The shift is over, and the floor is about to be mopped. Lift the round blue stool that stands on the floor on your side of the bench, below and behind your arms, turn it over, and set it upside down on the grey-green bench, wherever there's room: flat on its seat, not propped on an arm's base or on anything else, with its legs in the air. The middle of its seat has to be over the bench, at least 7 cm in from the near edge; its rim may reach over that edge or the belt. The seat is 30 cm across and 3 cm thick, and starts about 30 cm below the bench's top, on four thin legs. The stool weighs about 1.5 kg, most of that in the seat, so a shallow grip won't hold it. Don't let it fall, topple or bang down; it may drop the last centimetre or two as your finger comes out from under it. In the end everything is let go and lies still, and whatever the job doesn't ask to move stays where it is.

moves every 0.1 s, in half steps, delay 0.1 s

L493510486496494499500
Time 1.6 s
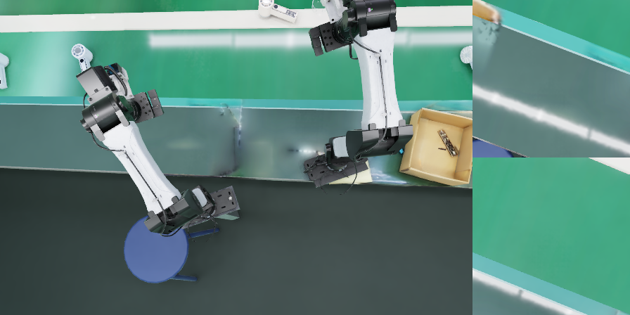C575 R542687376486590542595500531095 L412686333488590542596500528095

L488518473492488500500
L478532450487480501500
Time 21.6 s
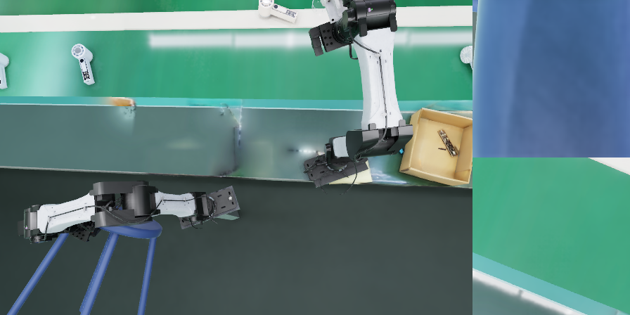C575 R542687376486590542595500531095 L366729261507600503539494592030

L505376513450540540490
L501382506452538543490
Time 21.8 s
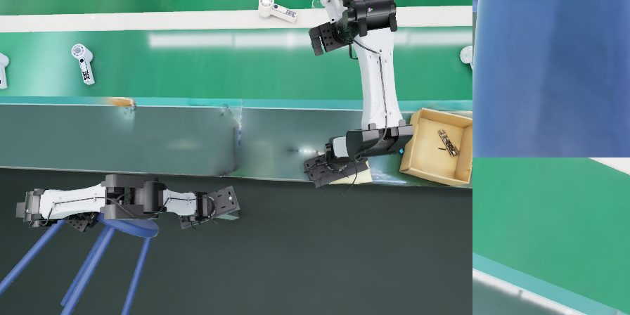C575 R542687376486590542595500531095 L368724267503600497550501587030

L491402486459526540490
L481416467463512537490
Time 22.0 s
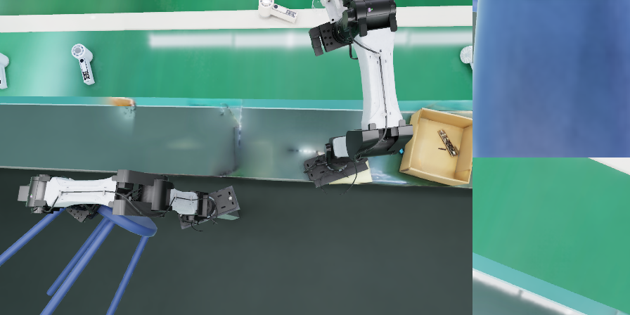C575 R542687376486590542595500531095 L371720271500600493559506580030

L469428454468502536490
L462432447470498536490
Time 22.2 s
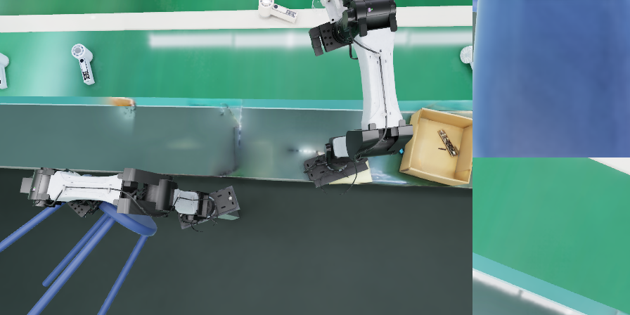C575 R542687376486590542595500531095 L373719273500600492563506577030

L462432449469498538490
L460432450471498539490
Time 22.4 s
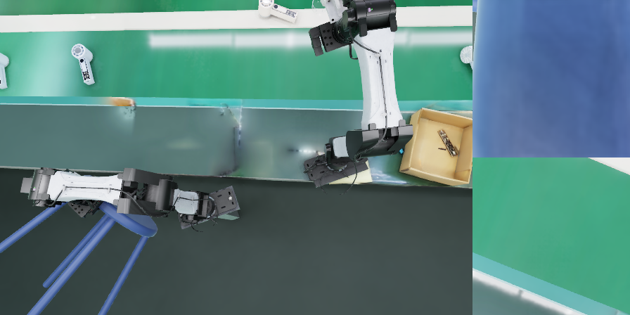C575 R542687376486590542595500531095 L373718273501600491563507577030

L461434455473498537490
L460440457474498533490
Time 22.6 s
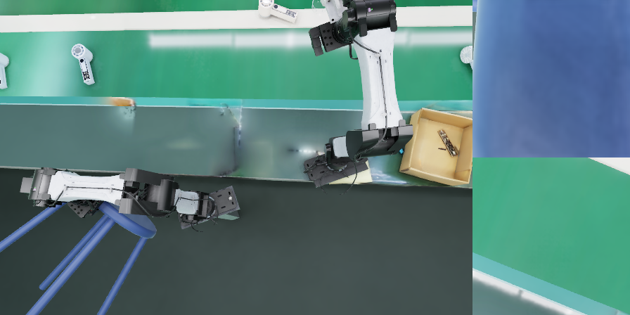C575 R542687376486590542595500531095 L373717272498599489563510577030

L461452461476496527490
L466470466479496520490
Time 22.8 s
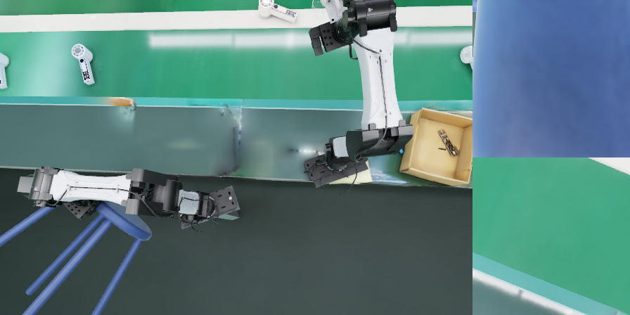C575 R542687376486590542595500531095 L372713271491599487562516577030

L476486470481498512490
L487496477486498507490
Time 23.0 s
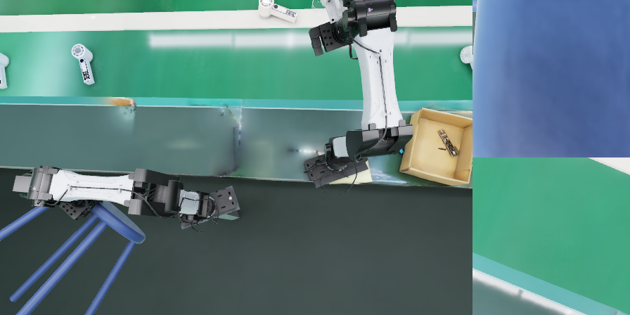C575 R542687376486590542595500531095 L370711269487598484561521576030

L491498484489498504490
L494498489493498503490
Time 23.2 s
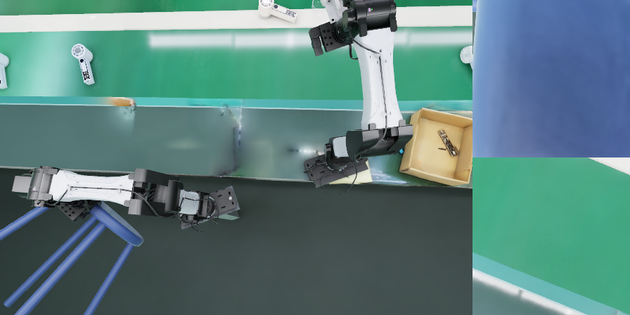C575 R542687376486590542595500531095 L369710268486597481561524576030

L493500492
L495500497
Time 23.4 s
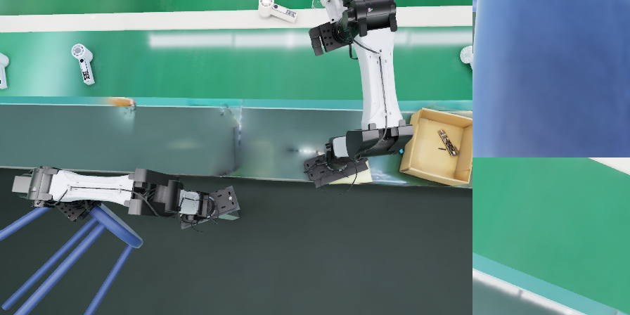C575 R542687376486590542595500531095 L369710267486597480560525576030

L494500499
L494502499
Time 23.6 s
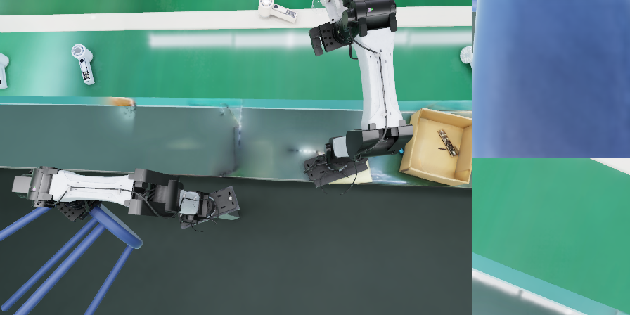C575 R542687376486590542595500531095 L369710267485597479560525576030

L496502499
hold
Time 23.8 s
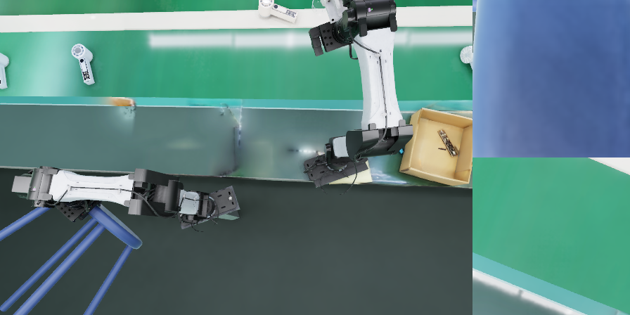C575 R542687376486590542595500531095 L368710267485597479560526576030

hold
hold
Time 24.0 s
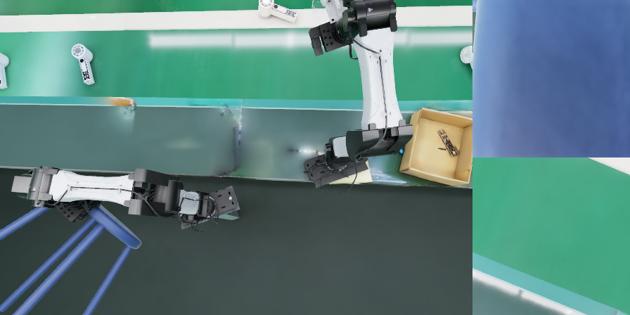C575 R542687376486590542595500531095 L368710267484597479560526576030

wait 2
L500492508493508505490
L500482518488514510490
L499466531480524518490
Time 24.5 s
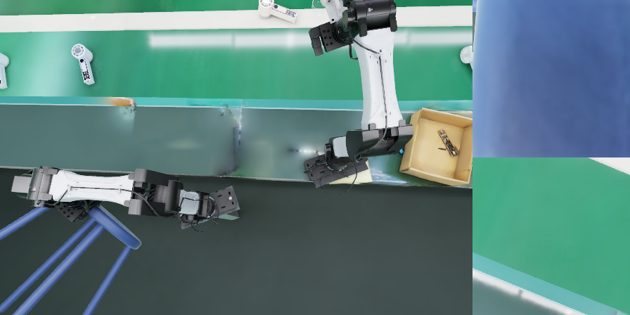C575 R542687376486590542595500531095 L368710267484596478560527575030

L498450545476532527490
L496442554474538533490
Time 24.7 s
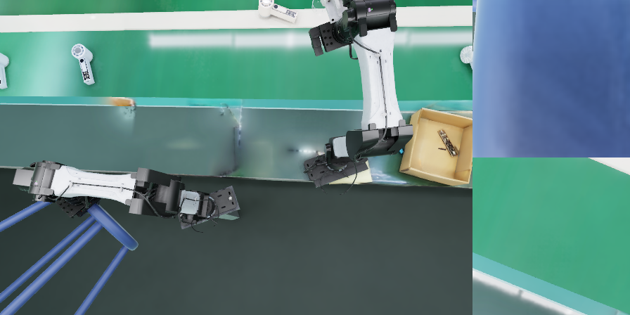C575 R542687376486590542595500531095 L368708270480595474564532570030

L492440556473538537490
L486446554473536539490
